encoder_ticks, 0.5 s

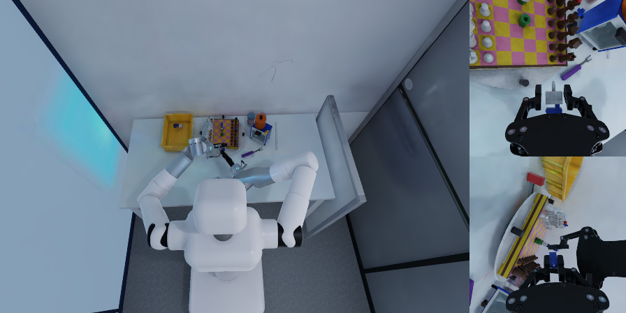R joints 93 22 -135 -109 11 54 -26, 494 19 138, 83 47 -32, 8 45 89, 10. L joints -48 25 46 -93 -119 39 61, 537 27 142, 49 -44 -75, -6 -88 47, 32. Camera -175 -29 1339, 47 -1 -88, 0 -100 1
3102,2300,515,803,2170,2659,1752,10,1504,2335,2567,989,695,2493,2742,32

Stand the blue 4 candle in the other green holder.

3047,2316,598,818,2205,2673,1754,0,1503,2423,2547,957,767,2561,2614,28
